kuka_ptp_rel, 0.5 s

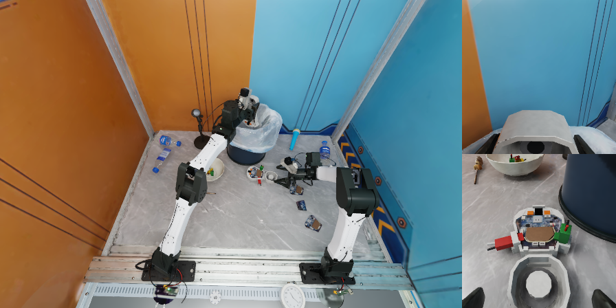R joints -1 119 67 -9 -62 -57, 424 -165 53, 25 88 -42, 96 -28 -2, 86. L joints -25 142 140 7 10 -1, 639 -21 334, 82 -57 6, -57 -82 0, 60. Camera -119 75 865, 64 0 -77, 1 -100 1

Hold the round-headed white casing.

R: PTP_REL {A1 1.98, A2 3.98, A3 -0.20, A4 6.61, A5 0.86, A6 2.93}
L: PTP_REL {A1 0.15, A2 -7.89, A3 -10.18, A4 2.03, A5 0.13, A6 0.04}
L: GRIP(93.0)
